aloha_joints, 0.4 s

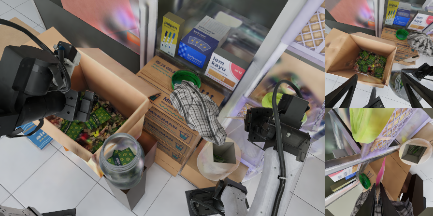R joints -34 50 64 -66 -17 69, 210 -391 669, 65 -9 -76, -75 9 -66, 7. L joints -45 88 131 -89 -10 -13, 246 106 837, 61 -35 -71, -48 -88 2, 91. Camera -81 -10 1297, 49 -15 -86, -16 -98 8
[-0.790, 1.543, 2.283, -1.553, -0.182, -0.218, 0.99, -0.601, 0.878, 1.109, -1.149, -0.291, 1.200, 0.08]

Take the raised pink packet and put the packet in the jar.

[-0.779, 1.557, 2.269, -1.556, -0.224, -0.235, 1.00, -0.499, 1.060, 0.827, -0.991, -0.016, 1.659, 0.00]
